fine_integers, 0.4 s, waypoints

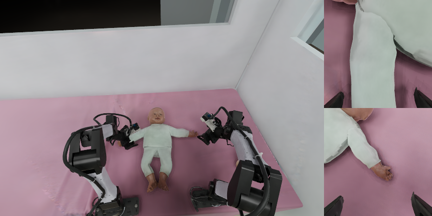R 295 -243 142, 54 44 -72, 63 -77 0, 90. L 357 169 27, 23 -54 -81, -93 -36 -2, 91. Camera -87 13 828, 64 -4 -76, -9 -100 -2
29532,-24287,14190,-25401,-9078,-10326,9030,35658,16937,2658,22306,-15347,7466,9135

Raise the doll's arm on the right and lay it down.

34047,-18665,11190,-20676,-15435,-8332,9151,35413,16778,2519,22208,-15181,7420,9154
